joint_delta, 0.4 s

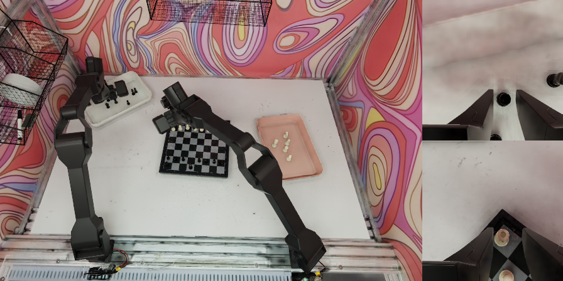R joints 43 142 125 -33 5 5, 469 121 81, 53 38 -76, 59 -81 0, 23. L joints 10 144 122 -38 -7 -12, 592 426 27, 48 21 -85, 40 -92 0, 18. Camera -92 -19 848, 51 0 -86, 3 -100 2

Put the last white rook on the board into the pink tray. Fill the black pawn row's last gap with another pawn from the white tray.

R507507500515508508501 L477480565400500494501
